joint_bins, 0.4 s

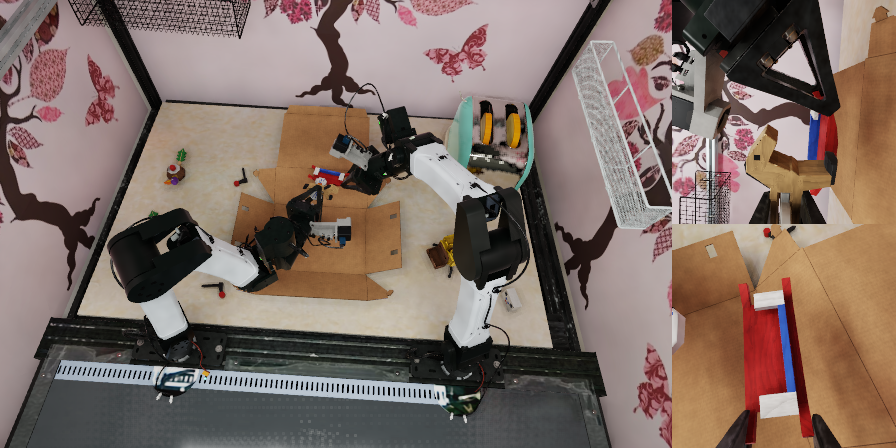R joints 22 108 86 -39 -34 -44, 385 -46 142, 16 67 -73, 97 -25 -2, 36. L joints -52 100 31 69 -33 90, 325 21 171, 94 -35 0, 0 0 -100, 17. Camera -184 -35 915, 50 1 -87, 6 -100 2

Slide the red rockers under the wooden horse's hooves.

130 124 123 131 128 129 87 128 128 128 128 128 128 25
